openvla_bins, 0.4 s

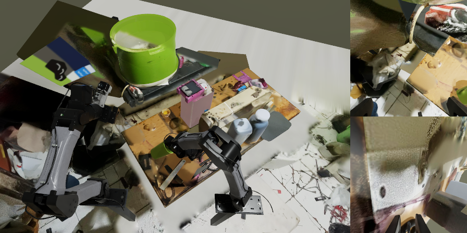R 145 166 1060, 63 2 78, 51 -76 -40, 19. L -284 -34 846, 17 -16 97, 94 32 -11, 92. Camera 993, 0 -56 -83

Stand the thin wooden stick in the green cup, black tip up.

128 128 128 127 129 128 38 128 128 128 128 128 128 255
